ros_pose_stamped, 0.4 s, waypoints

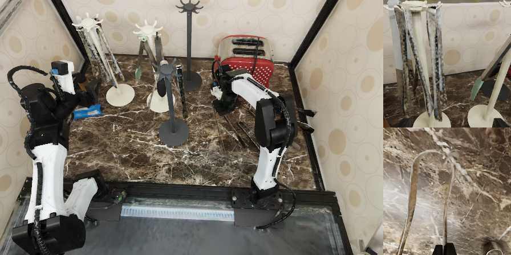R 358 -176 66, 6 2 -100, 48 -88 1, 3. L 301 310 322, 96 -25 -14, -25 -97 1, 73. Camera -158 -40 862, 48 0 -88, 4 -100 2
right_pose: {position: {x: 0.3575, y: -0.1760, z: 0.0656}, orientation: {x: -0.968, y: -0.249, z: -0.029, w: 0.002}}
right_gripper: {position: 0.0029}
left_pose: {position: {x: 0.3012, y: 0.3104, z: 0.3220}, orientation: {x: 0.750, y: -0.094, z: 0.650, w: 0.085}}
left_gripper: {position: 0.0725}

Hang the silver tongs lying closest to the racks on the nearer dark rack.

right_pose: {position: {x: 0.2822, y: -0.1224, z: 0.2282}, orientation: {x: -0.934, y: -0.221, z: -0.276, w: 0.045}}
right_gripper: {position: 0.0000}
left_pose: {position: {x: 0.3012, y: 0.3102, z: 0.3221}, orientation: {x: 0.750, y: -0.094, z: 0.650, w: 0.085}}
left_gripper: {position: 0.0722}
